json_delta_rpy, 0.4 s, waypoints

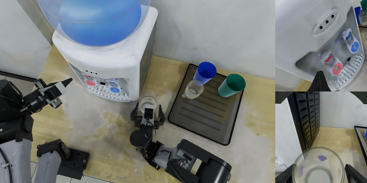R 274 15 55, 98 9 -17, 10 -100 1, 91. L 245 295 248, 82 -52 -24, -55 -62 -55, 0. Camera 58 14 806, 34 8 -94, 22 -97 0

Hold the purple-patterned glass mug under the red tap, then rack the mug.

{"right": {"position": {"x": 1.3, "y": 2.7, "z": 2.3}, "rotation": {"roll": 1.0, "pitch": -0.3, "yaw": 0.4}, "grip": 1.00}, "left": {"position": {"x": 0.1, "y": 0.1, "z": 0.2}, "rotation": {"roll": 0.1, "pitch": -0.1, "yaw": 0.0}}}
